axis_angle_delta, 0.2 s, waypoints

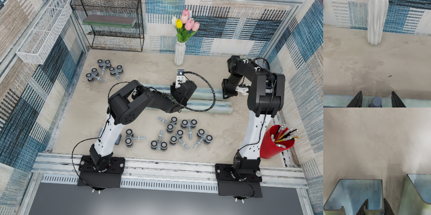R 405 -291 30, -1 0 -100, -100 1 1, 17. L 430 -38 99, 93 -4 -36, 0 -100 10, 35. Camera -191 41 877, 51 1 -86, 6 -100 2

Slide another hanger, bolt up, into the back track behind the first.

right position: 0.0 0.0 -0.5; rotation: 0.56 0.83 -0.05 0.4; gripper: 0.6
left position: -4.6 0.9 2.0; rotation: -0.68 0.73 -0.05 10.8; gripper: 4.1
